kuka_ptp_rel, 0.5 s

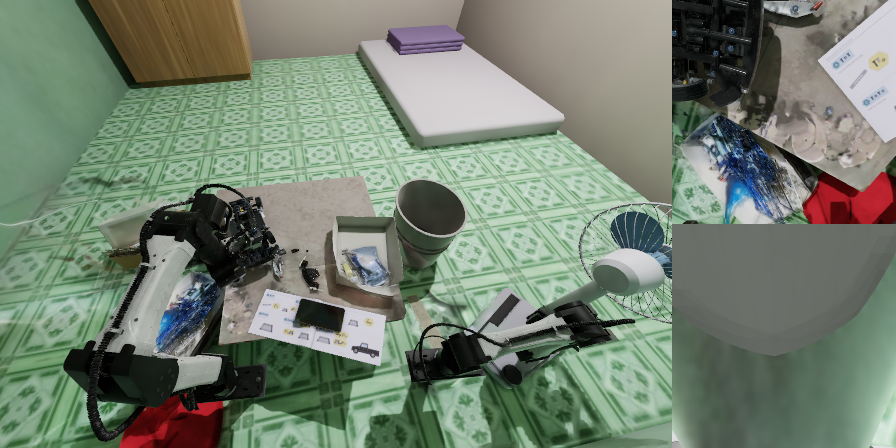R joints -85 158 57 86 -33 -8, 134 -784 -82, 61 -76 -22, -78 -62 -1, 61. L joints -10 78 84 -84 -1 50, 247 272 235, 20 -2 -98, -85 -51 -17, 93. Camera -117 8 849, 62 -4 -79, -8 -100 -1

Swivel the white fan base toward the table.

R: PTP_REL {A1 0.34, A2 0.02, A3 0.96, A4 -1.50, A5 -12.00, A6 -0.82}
R: GRIP(11.3)
L: GRIP(93.5)
